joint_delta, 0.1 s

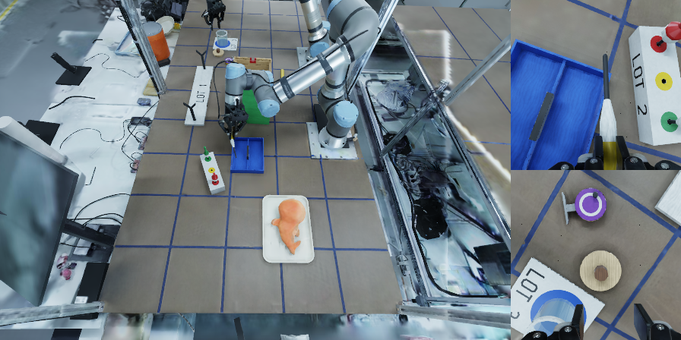R joints 78 -62 75 -106 -90 -136, 704 -390 190, 1 0 -100, 83 56 1, 46. L joints -75 -101 -112 -45 109 -92, 547 477 159, 8 37 -93, 93 31 20, 15. Camera 455 1131 1014, -2 -48 -87, -100 -1 3

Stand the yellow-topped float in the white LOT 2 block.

R500500500500500500501 L550516476570423431485
